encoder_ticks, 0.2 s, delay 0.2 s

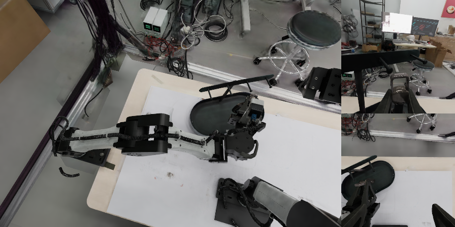R joints -12 77 98 -85 -6 -11, 271 -353 303, 46 0 -89, 0 -100 0, 94. L joints -77 152 110 56 -73 6, 284 -237 155, 99 -8 7, -8 -99 12, 21. Camera -32 -50 704, 35 9 -93, 26 -96 0
1911,2923,3164,1084,1984,1920,94,1167,3772,3298,2684,1219,2122,21

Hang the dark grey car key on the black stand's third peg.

1911,2923,3164,1084,1984,1920,94,1181,3741,3264,2671,1230,2094,0
